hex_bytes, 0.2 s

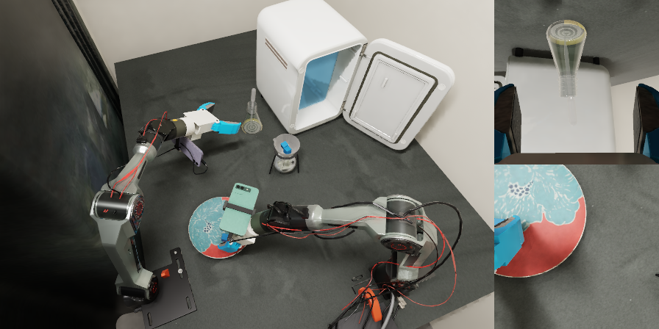R -82 924 316, -47 87 13, 24 -2 97, 51. L -93 802 719, 57 52 64, -73 -4 68, 119. Camera 962, -1 84 54, 100 2 0

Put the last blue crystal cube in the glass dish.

7FE80281F800800800AC08008008008008008003DB
